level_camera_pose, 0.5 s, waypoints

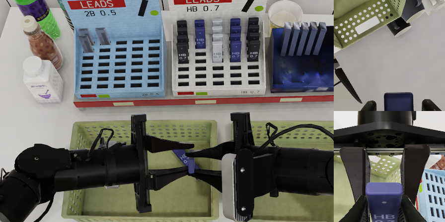R -19 604 221, -87 42 26, 1 -51 86, 19. L -36 643 243, 93 32 19, 0 -51 86, 30. Camera 879, -9 89 45, 99 10 0
R495651305413542526501449586019 L491661311593532519500449586030

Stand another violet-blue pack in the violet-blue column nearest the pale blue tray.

R494657305419554523502464593012 L483663308591538515508447585030
